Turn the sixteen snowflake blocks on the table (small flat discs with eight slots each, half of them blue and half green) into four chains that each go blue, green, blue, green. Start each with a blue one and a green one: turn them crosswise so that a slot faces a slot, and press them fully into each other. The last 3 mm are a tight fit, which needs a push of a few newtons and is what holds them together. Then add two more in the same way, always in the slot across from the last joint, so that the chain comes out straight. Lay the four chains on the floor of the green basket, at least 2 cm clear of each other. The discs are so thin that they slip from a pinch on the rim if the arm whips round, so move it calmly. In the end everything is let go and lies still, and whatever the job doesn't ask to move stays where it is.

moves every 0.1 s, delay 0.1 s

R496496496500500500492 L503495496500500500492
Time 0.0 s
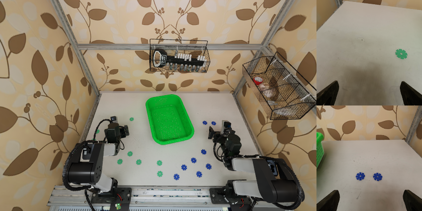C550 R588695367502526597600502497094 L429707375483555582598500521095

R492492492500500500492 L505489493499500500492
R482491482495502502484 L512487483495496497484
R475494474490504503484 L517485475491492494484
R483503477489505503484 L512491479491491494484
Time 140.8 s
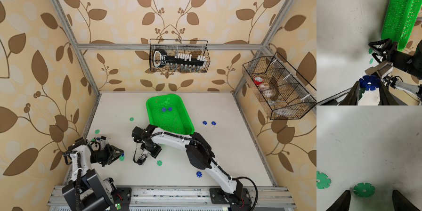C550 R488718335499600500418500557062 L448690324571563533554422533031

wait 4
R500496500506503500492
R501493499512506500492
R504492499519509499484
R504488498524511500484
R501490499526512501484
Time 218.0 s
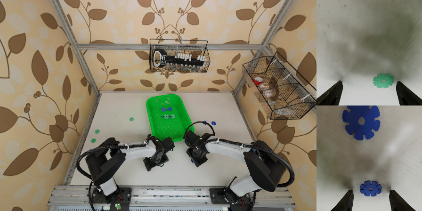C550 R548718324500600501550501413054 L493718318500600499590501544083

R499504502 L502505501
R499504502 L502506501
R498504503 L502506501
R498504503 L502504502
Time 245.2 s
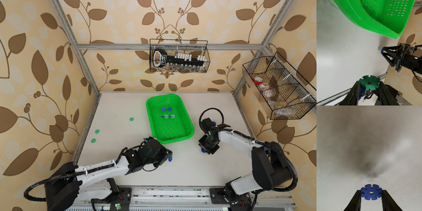C550 R564711338496600506565508424031 L512691323570564533554423534031

R470464503509493515490
R468465504509493516490
R464463505511493518490
R468466506511494516490
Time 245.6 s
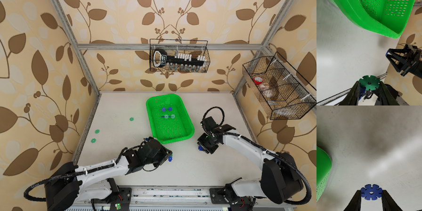C550 R557703337483598513567521429031 L512691323570564533554423534031

R463462508514494518490
R459461509514493520490
R464466508512494517490
R461465508513494519490
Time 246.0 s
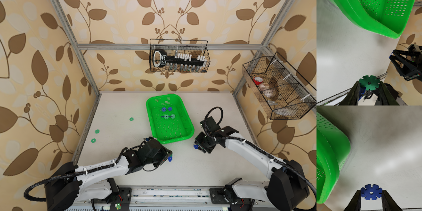C550 R549696337470593521567536435031 L512691323570564533554423534031

R457464508515494520490
R463467507513494518490
R460467507514494519490
R456466508515493521490
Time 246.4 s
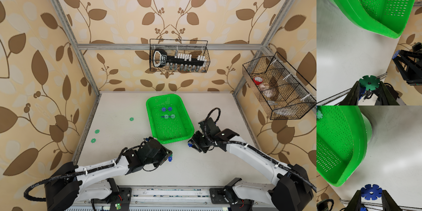C550 R540690338457586527564550442031 L512691323570564533554423534031

R461470506513494518490
R457468507515493520490
R455466508516494522490
R459468506515494520490
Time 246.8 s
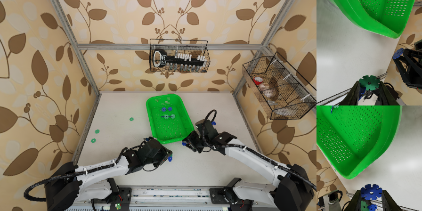C550 R529688338445577532560563451031 L512691323570564533554423534031

R460468506514495518490
R462468507513496516490
R463472505512496514490
R471477506510497512490
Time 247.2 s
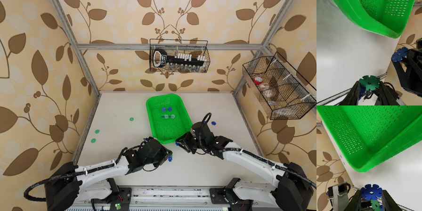C550 R521685337436569534555572457031 L512691323570564533554423534031

R477482505508499509490
R480484504507499508490
R481485503507499507490
R483486502507499506490
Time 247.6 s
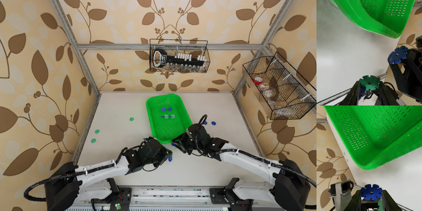C550 R516685337433565535552575460031 L512691323570564533554423534031

R486484504506500506490
R488483503506499506490 L500499503
R490484502506499506490 L500498505
R491485500506499506490 L500497506
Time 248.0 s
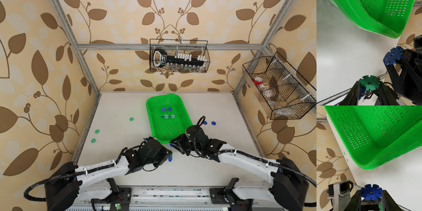C550 R514686336433565535552575460031 L512691323570563533554423534031

R491486498506499506490 L500497507
R491483501506499506490 L499500503
R490479503507499507490 L499502501
R490476505507499507490 L498504499
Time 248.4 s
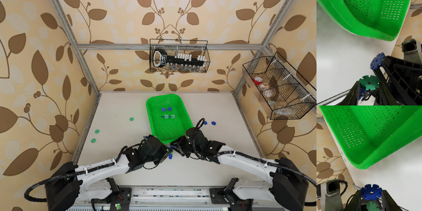C550 R515689334434566535553574459031 L513689326570562535553422533031

R490476505507499507490 L498504499
R491477504507499507490 L498504499
R491477504507498507490 L498504499
R492479504506498506490 L499504499
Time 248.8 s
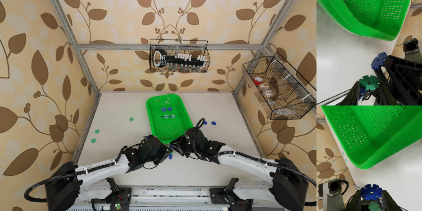C550 R514687335433565536552576460031 L513689325570563534553422533031

R494483503505499505490 L499503499
R495489502503499503490
R497492501
R498495501
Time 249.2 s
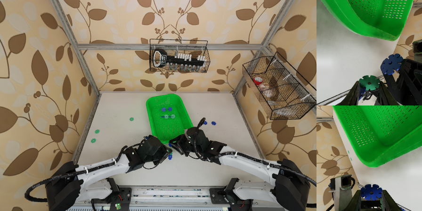C550 R513684335430560538549579463031 L512690325570564533554423534031

R499496501
R499496501
R499498500
hold
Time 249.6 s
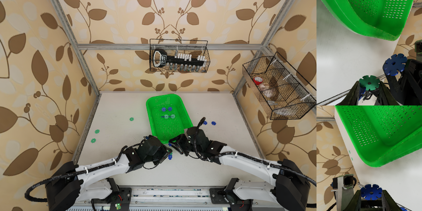C550 R512683336430560539548580464031 L512690325570564533554423534031

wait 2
R502501497500499499490
R503501495
R503502494
R502506493
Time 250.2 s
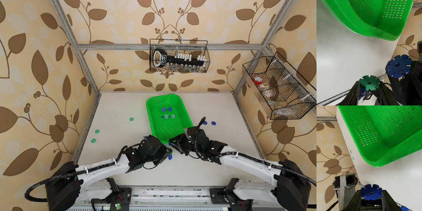C550 R512681335429558539547581466031 L512690325570564533554423534031

R503510493499499497490
R503512494498500497490
R504512495498500497490
R505512496498500497490
